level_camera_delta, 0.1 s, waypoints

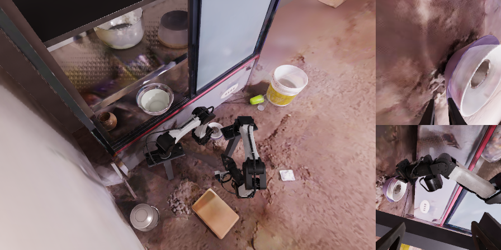R 223 1195 461, -50 12 86, -28 -96 -3, 90. L 149 1422 716, 33 85 41, 54 -52 66, 18. Camera 1488, 0 86 51, 100 0 0

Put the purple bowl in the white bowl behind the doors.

R499500500500499499501 L507513506500502501499
